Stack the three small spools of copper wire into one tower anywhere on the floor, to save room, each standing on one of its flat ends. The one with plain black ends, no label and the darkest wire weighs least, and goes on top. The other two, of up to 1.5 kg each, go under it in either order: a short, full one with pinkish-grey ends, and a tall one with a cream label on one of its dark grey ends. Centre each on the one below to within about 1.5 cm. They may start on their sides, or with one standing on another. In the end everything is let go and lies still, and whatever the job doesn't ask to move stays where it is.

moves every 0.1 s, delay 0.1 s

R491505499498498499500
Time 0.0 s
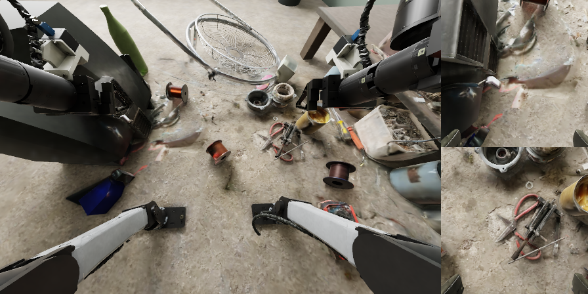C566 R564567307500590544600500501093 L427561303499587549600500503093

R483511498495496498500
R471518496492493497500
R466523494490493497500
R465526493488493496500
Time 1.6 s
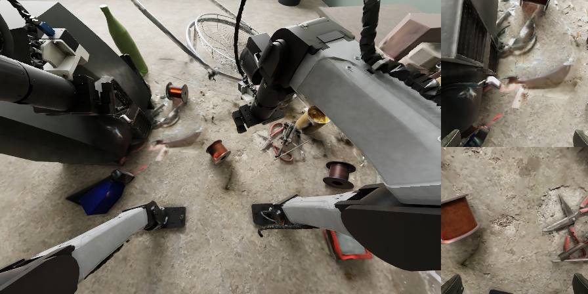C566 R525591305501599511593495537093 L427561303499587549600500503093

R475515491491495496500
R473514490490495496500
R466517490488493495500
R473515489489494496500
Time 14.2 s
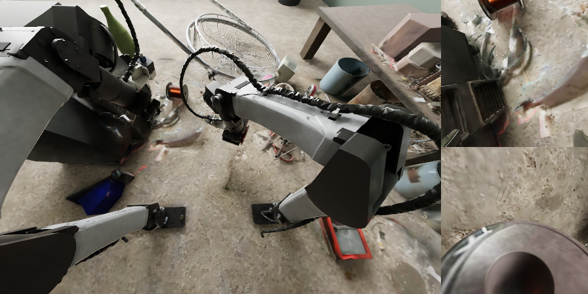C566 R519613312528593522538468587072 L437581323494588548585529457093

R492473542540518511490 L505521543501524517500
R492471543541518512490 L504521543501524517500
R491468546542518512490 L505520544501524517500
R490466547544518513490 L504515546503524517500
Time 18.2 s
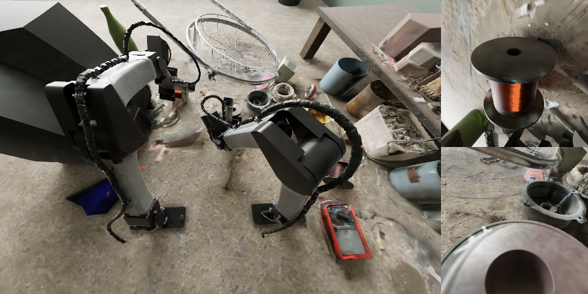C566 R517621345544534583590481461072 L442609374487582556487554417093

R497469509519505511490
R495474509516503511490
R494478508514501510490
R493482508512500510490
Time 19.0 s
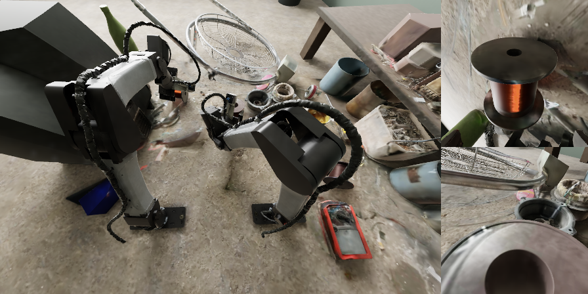C566 R518614346548524585588492453072 L442609374488582556487554417093

R496495502503498503490
R497498501
R498499501
hold
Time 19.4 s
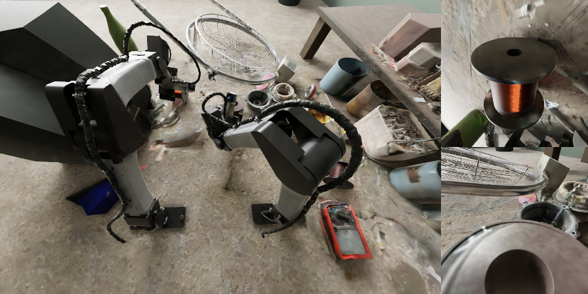C566 R517613347547522585588497452072 L442609374488582556487554417093

R499502500
R499502499
R499503499
R499502499
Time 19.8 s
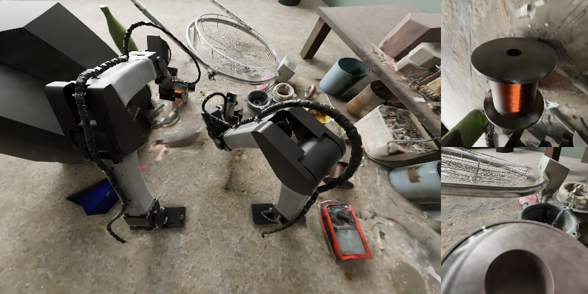C566 R517612347547522586588498452072 L442609374488582556487554417093

R499502499
R499502499
R499502500
hold
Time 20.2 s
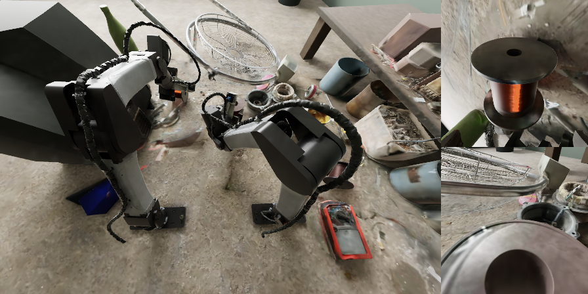C566 R517613347547522586588497453072 L442609374488582556487554417093

hold
hold
hold
hold
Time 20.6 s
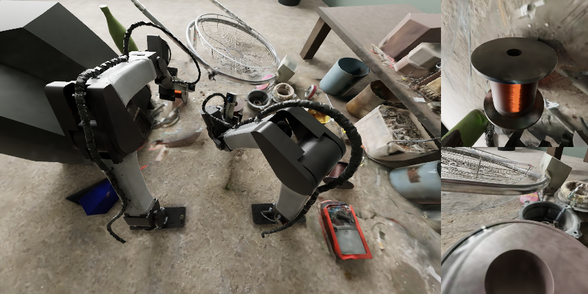C566 R517613347546523586589497454072 L442609374488582556487554417093

hold
R500505500
R500510500
R500522500
R500531500
R500534501
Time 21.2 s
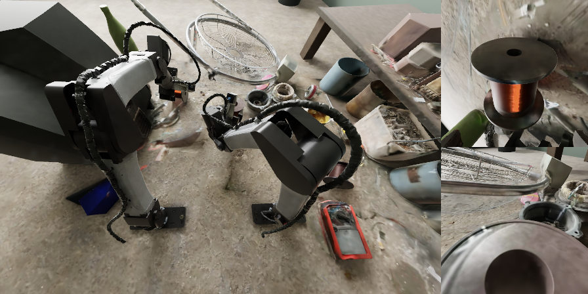C566 R517614347545522586589499454072 L442609374488582556487554417093

R501538500497500498490
R501535499497500498490
R501531500
R500527500
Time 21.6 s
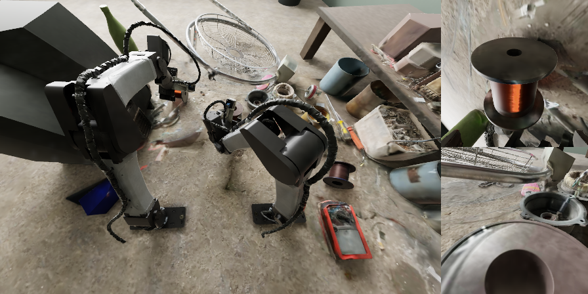C566 R517621347545522586589498454072 L442609374488582556487554417093

R501525500
R501522499
R502522499
R502523498
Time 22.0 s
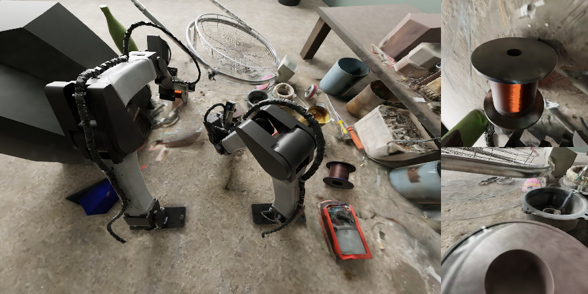C566 R517624348545522587589499454072 L442609374488582556487554417093

R502526498
R502527498497501498490
R503524498497501498490
R503520498497501498490
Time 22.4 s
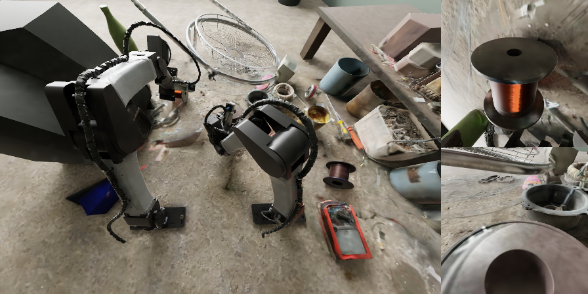C566 R516626348545522587589499454072 L442609374488582556487554417093

R502516498
R502515498
R502515498
R502514498
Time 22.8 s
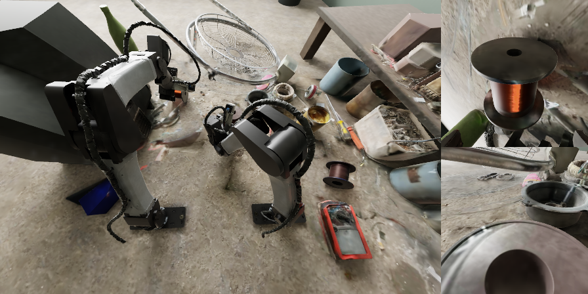C566 R517628348545522586589498454072 L442609374488582556487554417093

R502510499
R501504499
hold
hold
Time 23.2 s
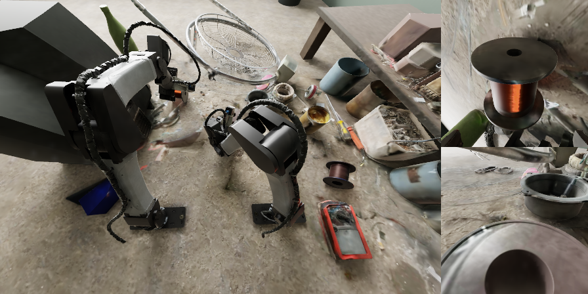C566 R517631347546523586589496454072 L442609374488582556487554417093

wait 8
R501501500
R501504500
R501508499499499499490
R501512498497499498490
R501515497496498497490
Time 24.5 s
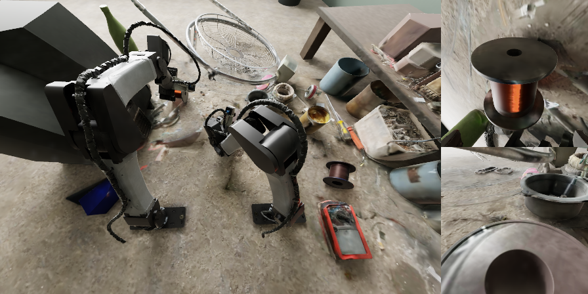C566 R517631347546523586589497454072 L442609374488582556487554417093

R501515497495498497490
R501514497496498497490
R501514497496498497490
R501514497496498497490
R501514497496498497521
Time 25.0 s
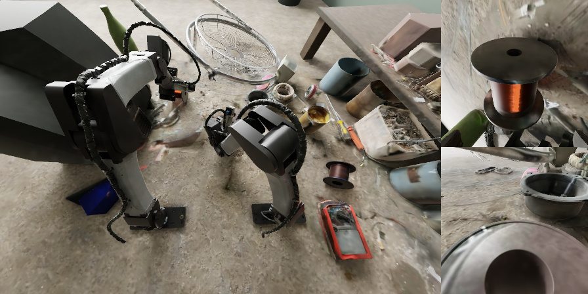C566 R517631347546523586589497454072 L442609374488582556487554417093

R501514497495498497521
R501514497495498497520
R501531493486495491500
R501540491481493488500
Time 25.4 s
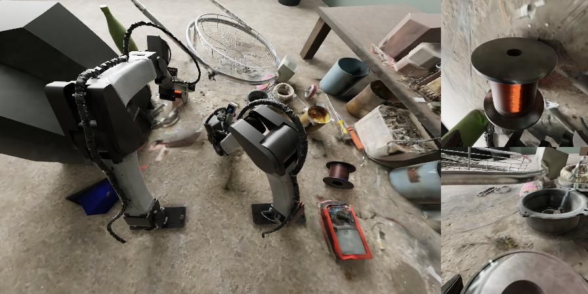C566 R517624349549515586586511450092 L442609374488582556487554417093

R501541491481493488500
R501540491481493489500
R501531493485495491500
R501519496490498493500
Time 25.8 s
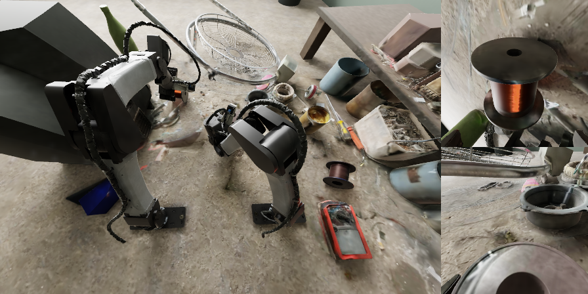C566 R517627348546518587588507452092 L442609374488582556487554417093

R502512497493499494500
R503510497493500495500
R503510497493500495500
R503510497494500495500
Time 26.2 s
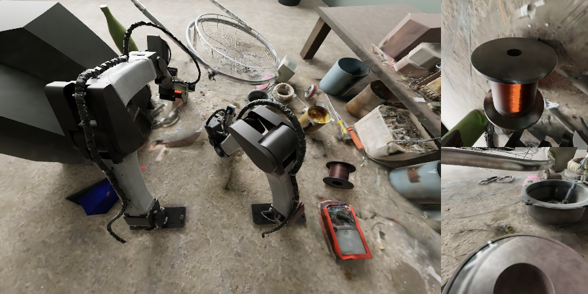C566 R516628348545519587588505453092 L442609374488582556487554417093

R503510497494500495500
R503509497494500495500
R503509497494500495500
R503508497495500496500
R502506498496500497500
R501504499497500498500
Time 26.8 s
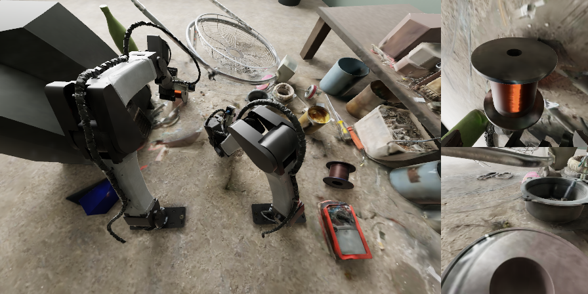C566 R517630348546521586588500453092 L442609374488582556487554417093

R501502500
hold
hold
R499498501
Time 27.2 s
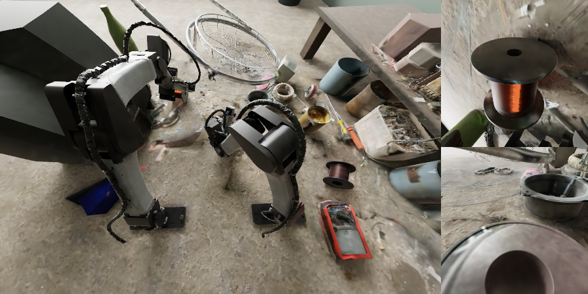C566 R517631347546523586588497453092 L442609374488582556487554417093

R499498501
R499498501
R499498501
R499498501
R499498501
R499498501
R495496493 L500503505
R491494484 L500506510502501500500
R486490473 L499515515
R482485462500501501500 L498523518
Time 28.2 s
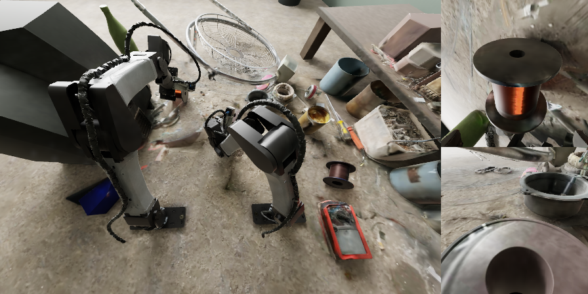C566 R516632346546523586589497454092 L442610376488582556487555417093

R487484465 L497520516
R496481463497504501500 L496518517
R505482460492505501500 L496514518
R508481456489505501500 L496513520503502500500
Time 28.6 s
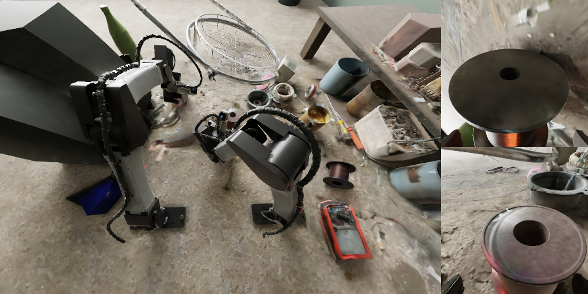C566 R509627337543526587590500455092 L442619380488582555486554417093

R518479458487505502500 L495514516
R530482463485505502500 L494514511
R542486465483504502500 L493511510500501500500
R536494472485503500500 L492505508
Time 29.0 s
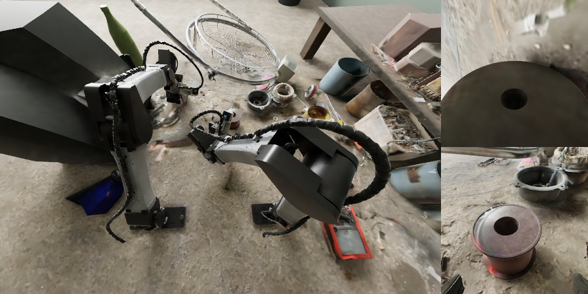C566 R511618327543537582588502453092 L443624384489582556486554417093

R539498473484502500500 L492504507
R540500474482501500500 L492506504
R546496472481501502500 L493508505499500501500
R536495477485501501500 L493507504
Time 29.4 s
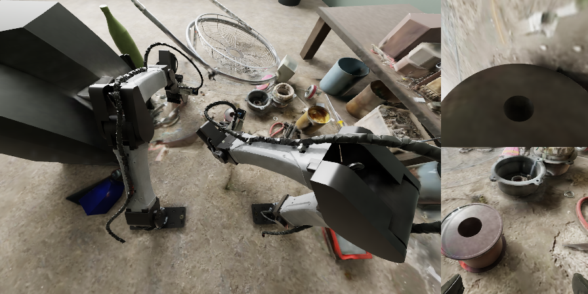C566 R522615320543549576587500450092 L443625386489582556486555418093

R534497477484500501500 L493505503
R536501475481499500500 L493503500
R543499471479498501500 L493501499
R536499476483498500500 L493502499
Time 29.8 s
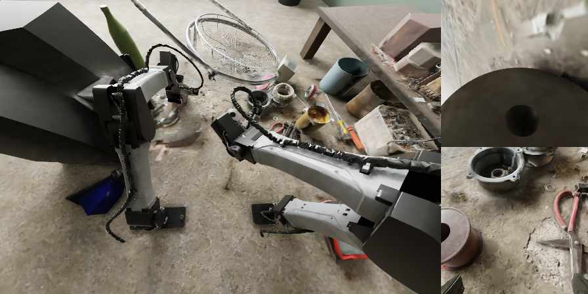C566 R533611316541560568585501447092 L443627387489582557486555418093

R534501474482497500500 L493502499
R535506473480496500500 L493502499
R541504471478497501500 L495502499
R532503474482497500500 L498502498
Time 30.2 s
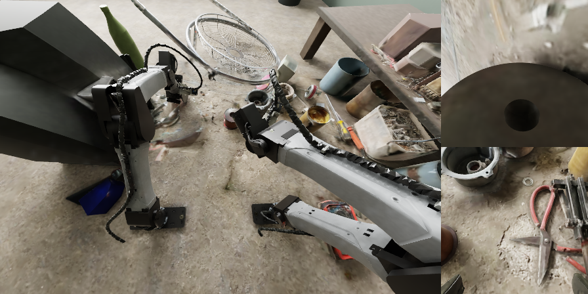C566 R544608311539571559584499446092 L441627387489582556485555418093

R529504474482495501500 L500502499
R529504474481495502500
R537500474481496504500
R527498478485495503500
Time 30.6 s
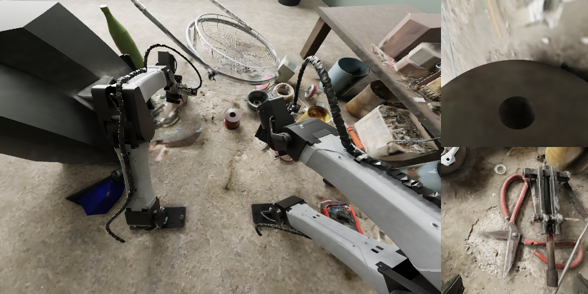C566 R556608305538580546583494444092 L441627387488582556485554417093

R524498479485494505500
R525499479484493505500
R533498477483495506500
R523497481486494505500
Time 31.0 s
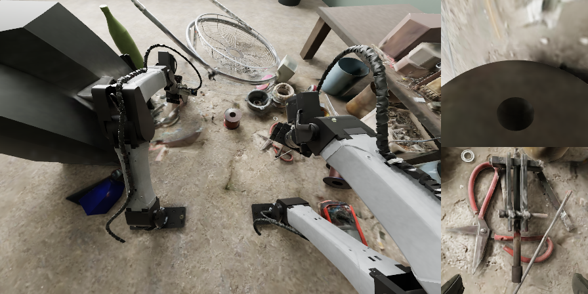C566 R568607299534588534581491443092 L441627387488582556485554417093

R521498481486492506500
R523501480484492507500
R531502477482494507500
R521501481485493506500
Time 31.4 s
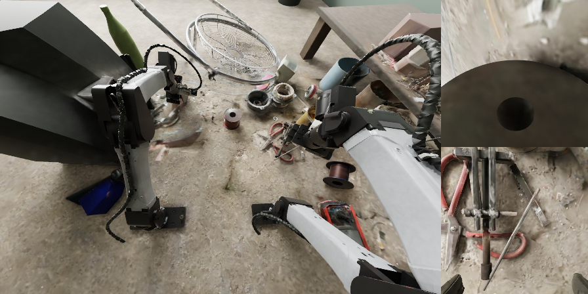C566 R579606294529593523581489443092 L441627387488582556485554417093

R519502481485492507500
R523501480485493508500
R531501478483495508500
R522501482487495507500
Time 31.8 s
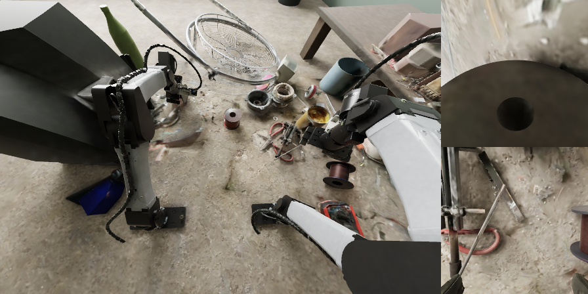C566 R590606289523597510581486444092 L441627387488582556485554417093

R520502481486493507500
R523502479486494508500
R530502477484495509500
R522502481486496508500
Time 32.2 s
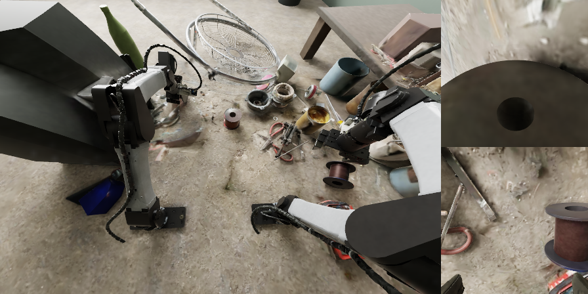C566 R600607285518598499582484445092 L441627387488582556485554417093

R518501481486495508500
R516501480486495508500
R518500480487496507500
R517501479487497506500
